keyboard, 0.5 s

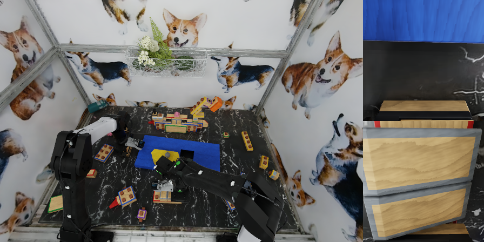R 8 744 229, 0 100 0, 2 0 100, 64. L -287 786 466, 0 100 0, -10 0 -99, 85. Camera 803, 2 76 65, 100 -2 0

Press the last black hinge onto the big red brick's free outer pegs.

R> x41
